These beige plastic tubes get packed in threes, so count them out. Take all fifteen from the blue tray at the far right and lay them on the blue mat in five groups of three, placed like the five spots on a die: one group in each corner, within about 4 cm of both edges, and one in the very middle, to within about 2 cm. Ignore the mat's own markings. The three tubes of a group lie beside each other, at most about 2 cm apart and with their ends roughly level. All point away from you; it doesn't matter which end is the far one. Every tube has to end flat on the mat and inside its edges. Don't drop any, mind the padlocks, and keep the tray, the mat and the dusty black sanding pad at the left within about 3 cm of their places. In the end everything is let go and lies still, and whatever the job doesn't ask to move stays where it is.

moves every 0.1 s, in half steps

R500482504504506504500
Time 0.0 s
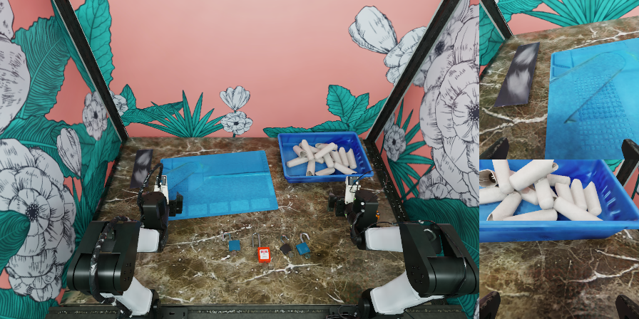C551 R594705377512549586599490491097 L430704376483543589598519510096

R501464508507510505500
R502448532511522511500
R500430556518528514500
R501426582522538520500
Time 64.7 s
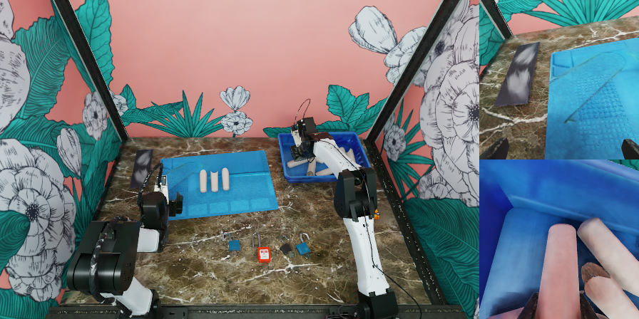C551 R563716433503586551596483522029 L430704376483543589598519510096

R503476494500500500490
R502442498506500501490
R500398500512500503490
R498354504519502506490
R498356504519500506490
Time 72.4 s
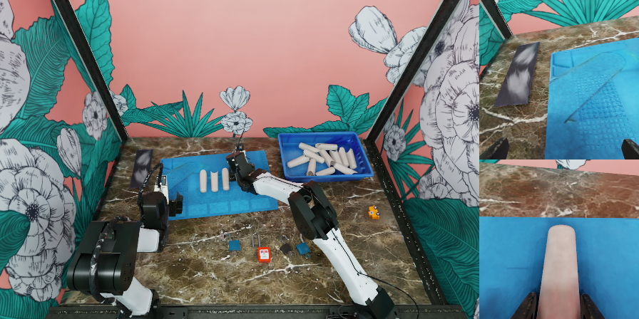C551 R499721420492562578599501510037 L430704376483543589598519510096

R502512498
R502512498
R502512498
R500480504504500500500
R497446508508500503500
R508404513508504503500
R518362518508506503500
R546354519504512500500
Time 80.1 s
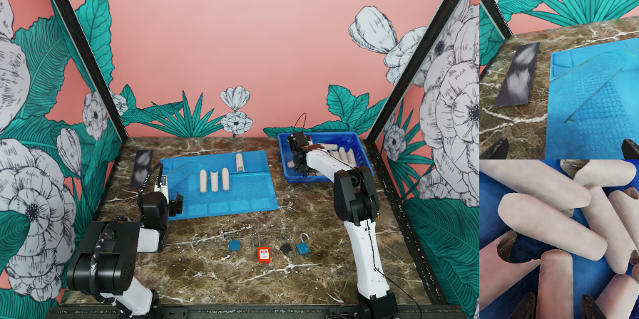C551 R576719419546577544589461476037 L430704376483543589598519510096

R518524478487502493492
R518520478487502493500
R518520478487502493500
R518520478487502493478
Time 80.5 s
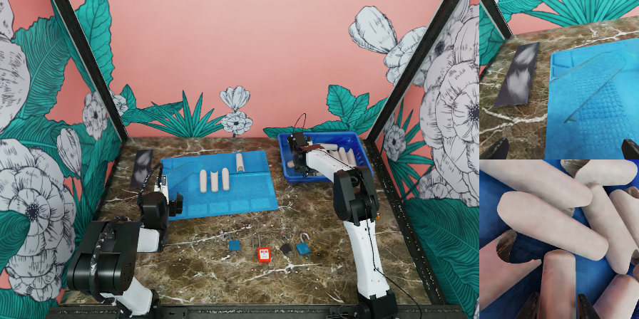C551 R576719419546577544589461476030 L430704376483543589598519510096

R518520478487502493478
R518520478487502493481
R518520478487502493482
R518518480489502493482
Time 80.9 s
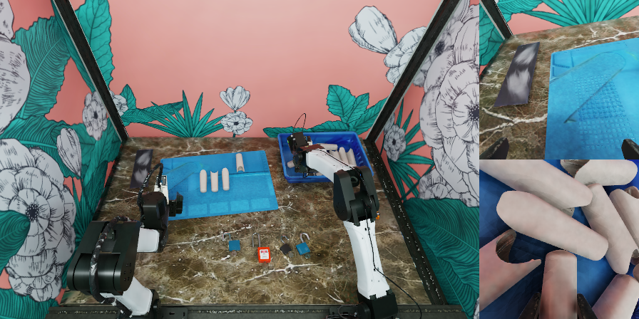C551 R576719419547577544588460476028 L430704376483543589598519510096

R514488484496502496490
R511456493502502498490
R510414499508500501490
R506372503513498505490
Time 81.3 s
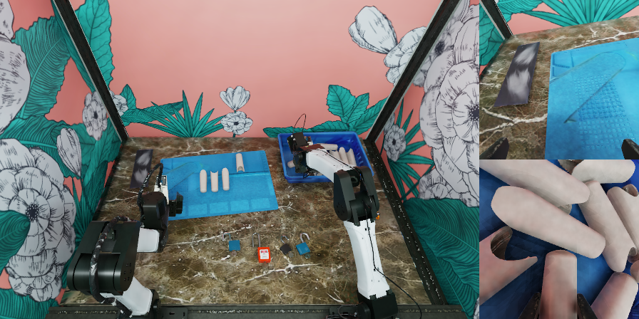C551 R577719418548577542588458477028 L430704376483543589598519510096

R495332511516492514490
R490338521522492516490
R475320529527488523490
R476362519520488520490
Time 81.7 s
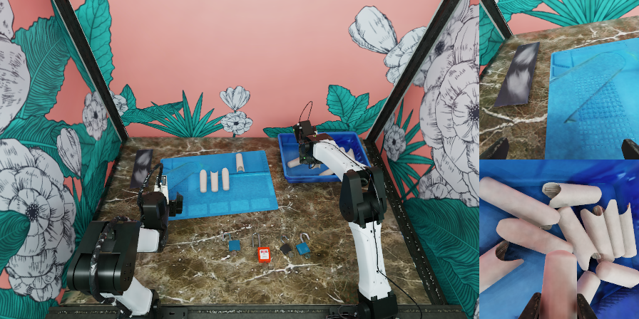C551 R577704420543577546590463477028 L430704376483543589598519510096

R442376519519484524490
R411380518519480528490
R392392520522480530490
R377416520522480530490
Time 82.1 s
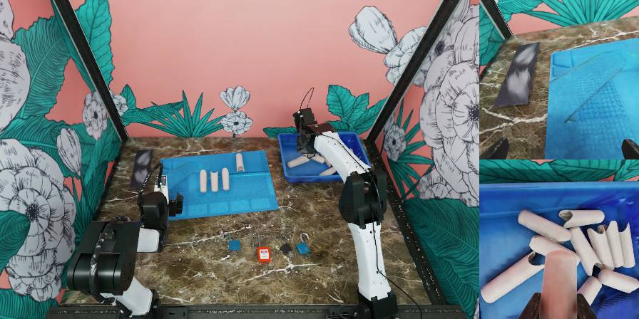C551 R568692423533578553594473482028 L430704376483543589598519510096

R377452512515480528490
R383478511513482529490
R389490515513484529490
R389494519516486530490
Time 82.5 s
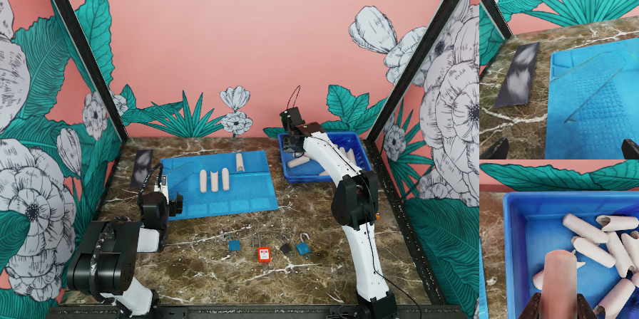C551 R553692423521580557598481490028 L430704376483543589598519510096

R384490523520486532490
R380482528522484534490
R379478530524484533490
R406470527521488528490
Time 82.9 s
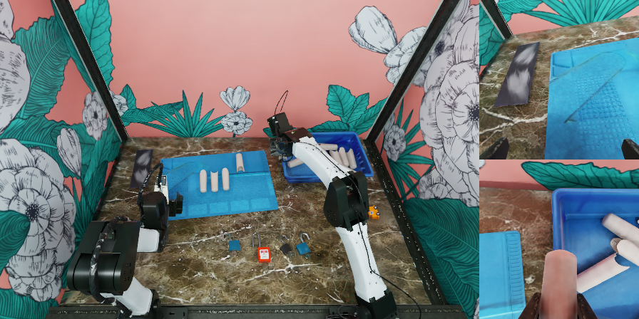C551 R539697424510580560599490496028 L430704376483543589598519510096

R406470527524488530490
R402472527524488532490
R389476529524486533490
R380492524520484532490
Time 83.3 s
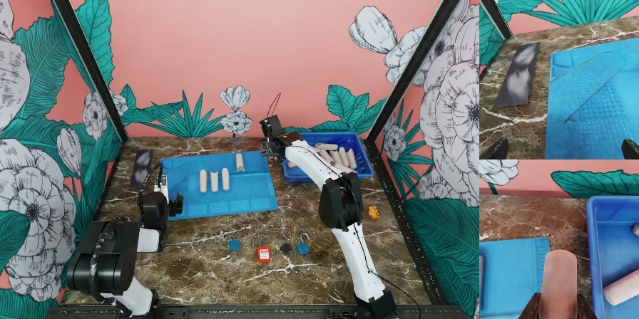C551 R529699425501577563600498501028 L430704376483543589598519510096

R377498520518482532490
R388486521518484530490
R414466522519488528490
R432462522519492526490
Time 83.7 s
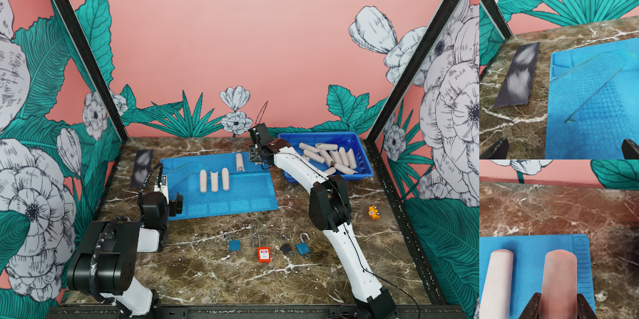C551 R517706426493577564600504507028 L430704376483543589598519510096

R444466521517494522490
R448476518512494521490
R447486514510492517490
R449482510510492517490
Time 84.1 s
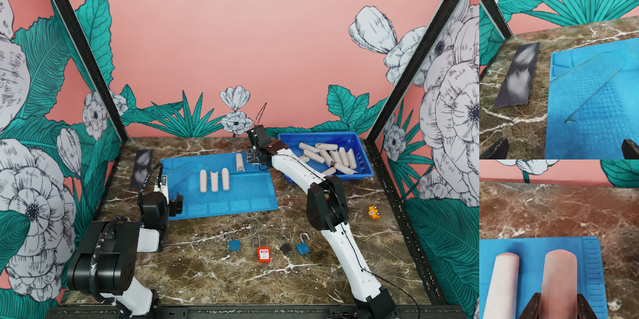C551 R515710426490577563600506508028 L430704376483543589598519510096

R455472509510494517490
R457464511512494517490
R461466512512496515490
R461472512512496515490
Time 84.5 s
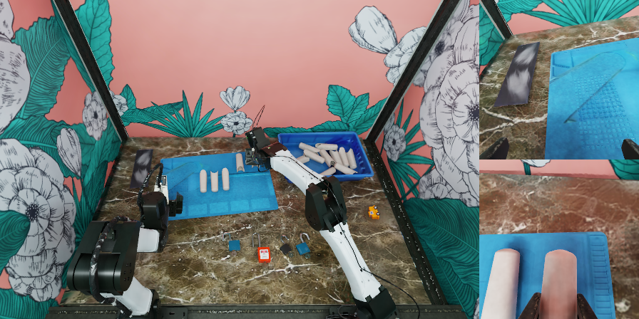C551 R514712426490578562599507508028 L430704376483543589598519510096

R463472512512496515490
R463466512512496515490
R465460512512496515490
R465460512512496515490
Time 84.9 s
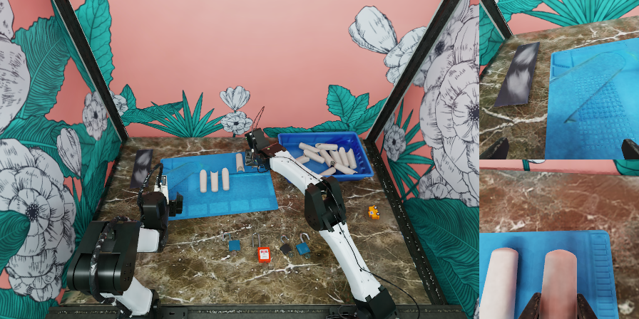C551 R514714426490578562599506508028 L430704376483543589598519510096

R463458512512496515490
R465456512514496515490
R465456512514496515490
R465456510512496515490
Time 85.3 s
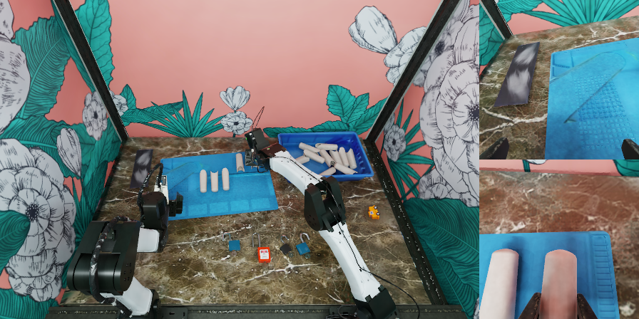C551 R513714426490578562599507508028 L430704376483543589598519510096

R465458510512496515490
R467458510512496515490
R467458510512496515490
R465458510512496515490
R467458510512496515490
R467458510512496515490
R467458510512496515490
R465458510512496515490
R465458510512496515490
R469460508512496513490
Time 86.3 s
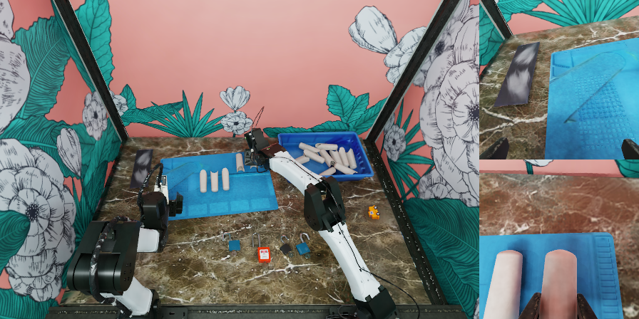C551 R512713426488577563599508508028 L430704376483543589598519510096

R473462509511496511490
R477462509509496511490
R479464506509496509490
R479464506509496509490
R479464508509498509490
R479464508509498509490
R479464508509498509490
R479464508509498509490
R475466509511496509490
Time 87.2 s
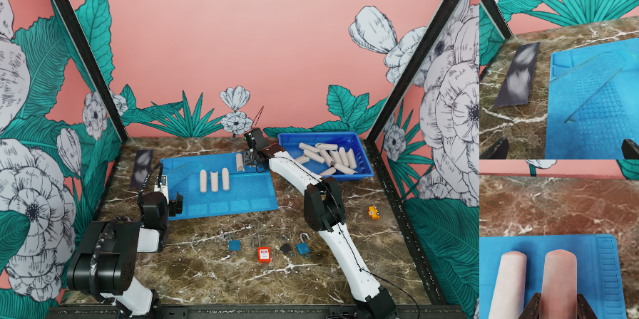C551 R511713427487576563599509509028 L430704376483543589598519510096

R473470509511494509490
R473478511511494507490
R475486511511494505490
R479496510508494503490
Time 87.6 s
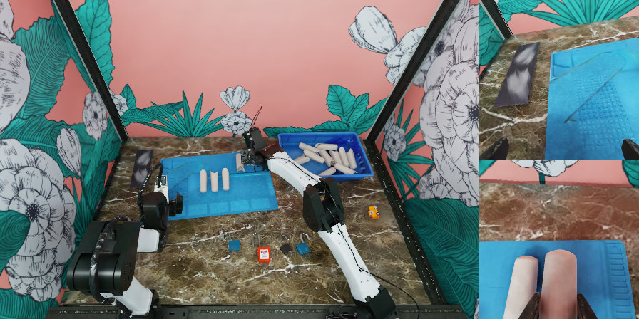C551 R509711427485574566599511511028 L430704376483543589598519510096

R479504510508492501490
R483518506504492500490
R488526503502494498490
R490524503
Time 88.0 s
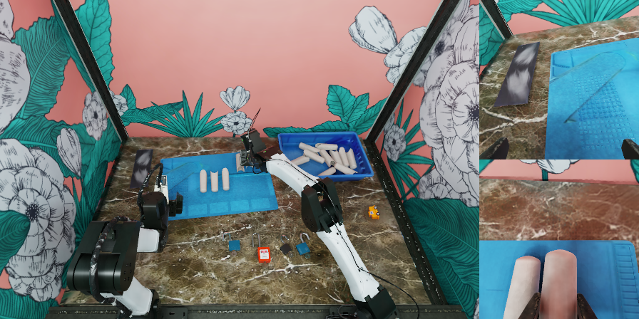C551 R507714428484574566599511512028 L430704376483543589598519510096

R492522503500496498490
R494522503
R494524501
R496516500
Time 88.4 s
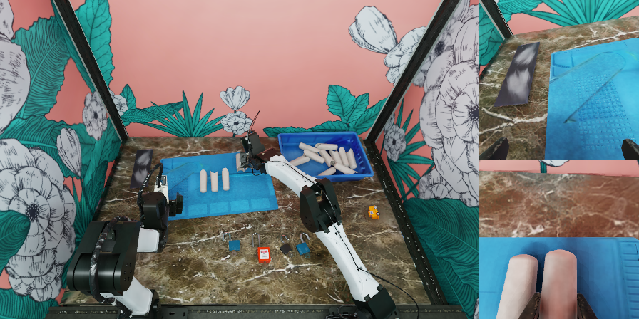C551 R507717428484574565599510512028 L430704376483543589598519510096

R496512500
R496512498500496498514
R496512496498496498508
R498512496498496498506
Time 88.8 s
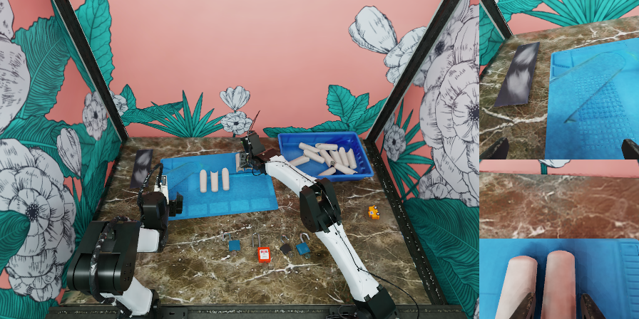C551 R507717428484574566599511512037 L430704376483543589598519510096

R496512496
R496508498
R498508498
R498508496
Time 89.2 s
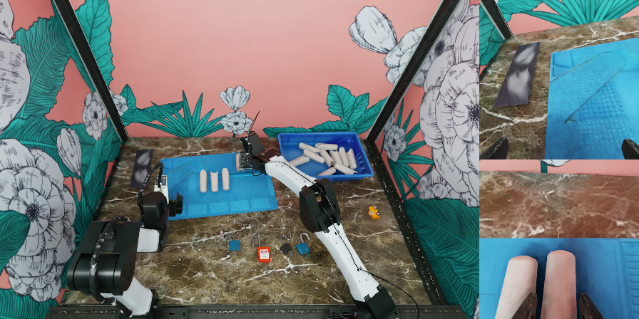C551 R507718428484574565599511512036 L430704376483543589598519510096

R496472502504496502500
R497438506508496503500
R503396512512488501500
R512354515516482496500
R510360515516484498500
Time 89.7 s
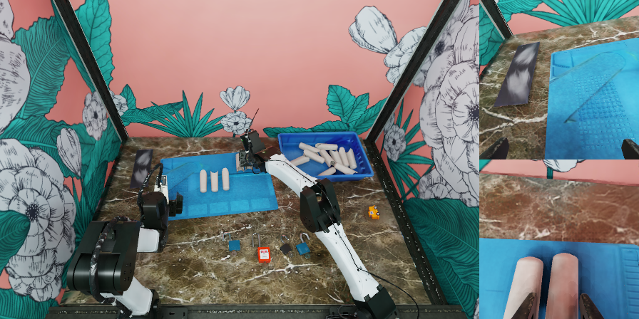C551 R506713429482573566598509517036 L430704376483543589598519510096

R536366514515478492500
R564386511513474486500
R582398509510470481500
R593416507510468479500
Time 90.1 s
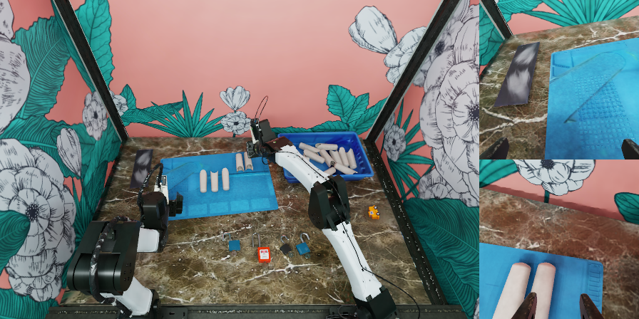C551 R515702431480572567596502527036 L430704376483543589598519510096

R593428505510466479500
R588440498510462479500
R554442500513470486500
R553440502515468488500
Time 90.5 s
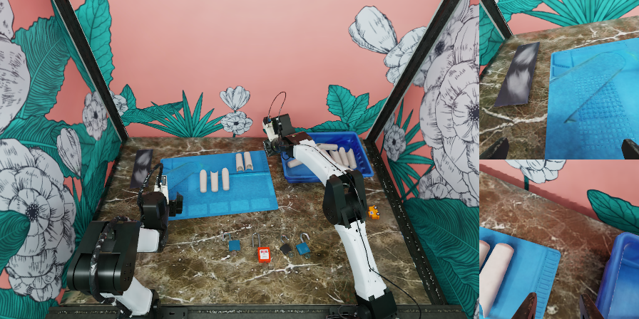C551 R530701432480575563592492538036 L430704376483543589598519510096

R559438503517468488500
R571438502517464486500
R553436502517472490500
R561436507519470490500
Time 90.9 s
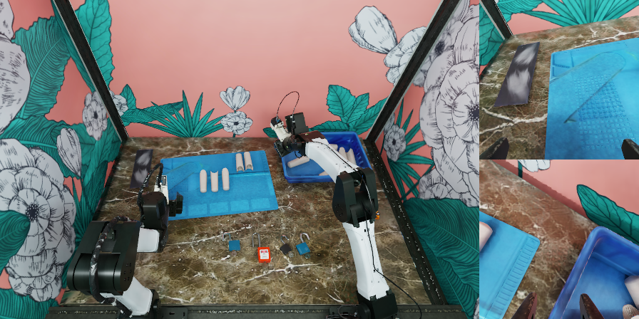C551 R541700432478576561586486549036 L430704376483543589598519510096

R565442503519468486500
R574448500516462484500
R550448498515470488500
R558450499517470488500
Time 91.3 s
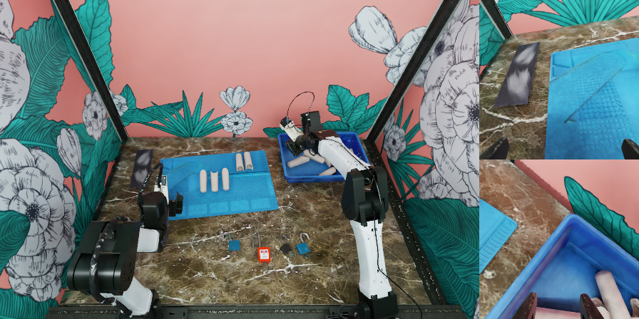C551 R552700434476576561578478558036 L430704376483543589598519510096

R564456493515468486500
R572460492516462482500
R550454494515470488500
R556466494515470486500
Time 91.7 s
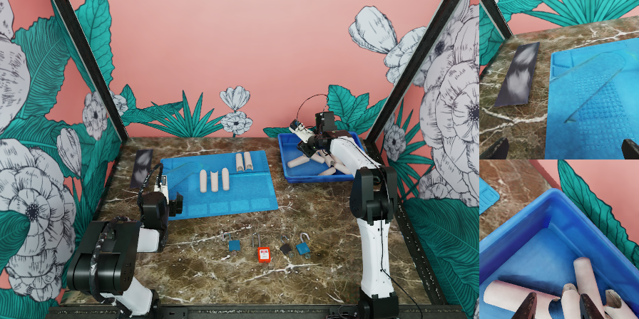C551 R563701434475576560569471566036 L430704376483543589598519510096

R555474490512466484500
R555482488512464484500
R543492487509468487500
R535504486503474490500
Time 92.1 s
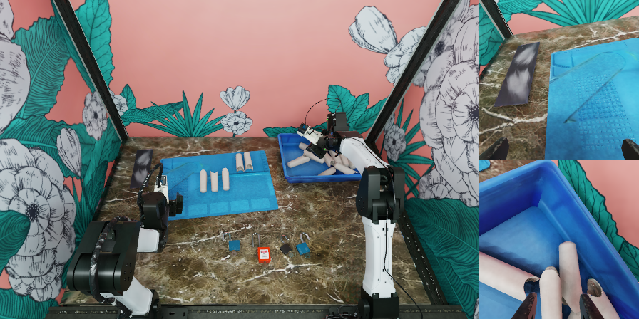C551 R572702434474576559558463573036 L430704376483543589598519510096

R519510486499476492500
R510516483497480494500
R506520485496482496500
R504524485494488501500
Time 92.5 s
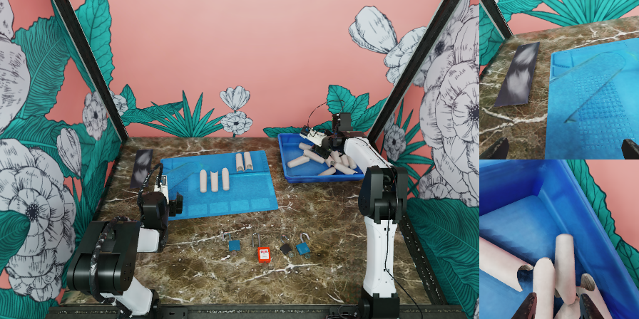C551 R575703434473577558551460576036 L430704376483543589598519510096

R502530486492490501500
R507532487490494503500
R509534487490494503500
R509532487490494503500
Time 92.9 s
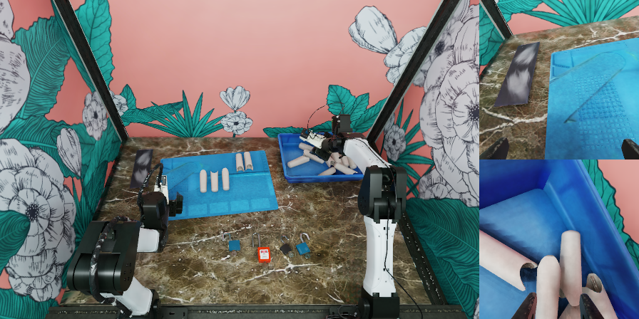C551 R575706433473578556549461578036 L430704376483543589598519510096

R507522487492494503500
R503512490494496505500
R501506492496496504500
R499506492496496504500
R499506492496496504500
R499506492496496504500
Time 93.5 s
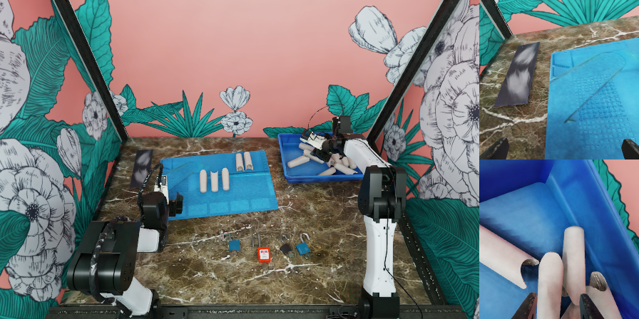C551 R576708433472579555549462579036 L430704376483543589598519510096

R499506492496496504500
R501506492496496504500
R501506492
R501506494
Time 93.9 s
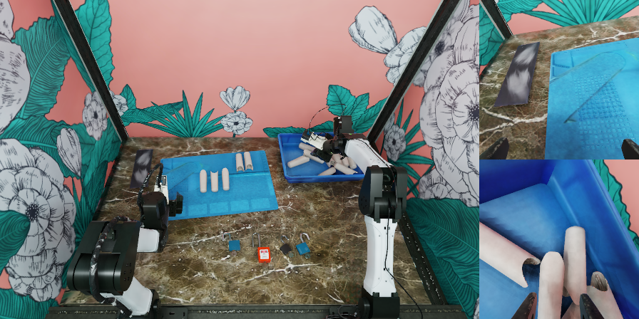C551 R576707432470578555549463579036 L430704376483543589598519510096

R497506494
R497506494
R497506494
R497506494
R497508494
R497506494
R497508494
R497506494
R497506494
R497506494
R499506494
R497506494
R497506494
R499508494
R500506496
R497508494
R507520491494500499500
R515534488490502499500
R522550485486504500500
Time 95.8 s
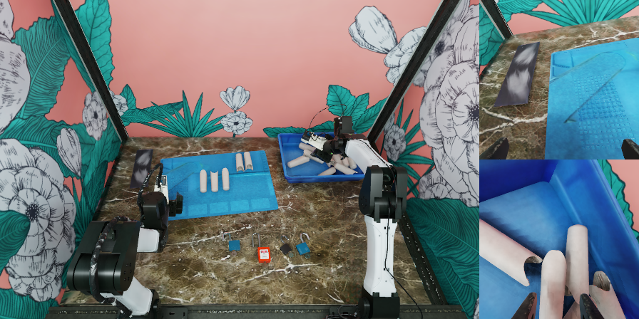C551 R577709432470579553549465580036 L430704376483543589598519510096

R526558485484504500500
R524554485486504500500
R517534488490502499500
R511522493494502501500
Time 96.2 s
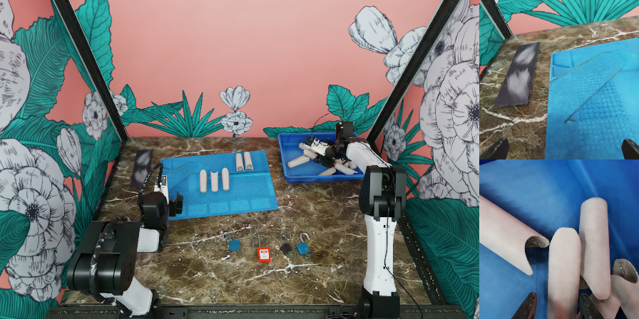C551 R581716430471583549550470581036 L430704376483543589598519510096

R509518495
R509518495496502500500
R509522493
R509526493494502501500
